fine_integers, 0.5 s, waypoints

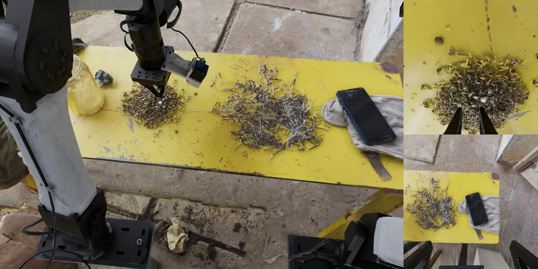R 273 -272 306, 48 0 -88, -1 -100 -1, 95. L 335 161 39, -2 0 -100, -99 12 2, 22. Camera -79 -5 551, 50 9 -86, 10 -99 -5
27291,-27207,30617,-30382,152,-7785,9460,33524,16115,3927,20684,-23451,-279,2164

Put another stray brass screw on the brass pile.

27291,-27203,30623,-30379,153,-7788,9460,35500,15321,4911,20945,-23611,264,2260
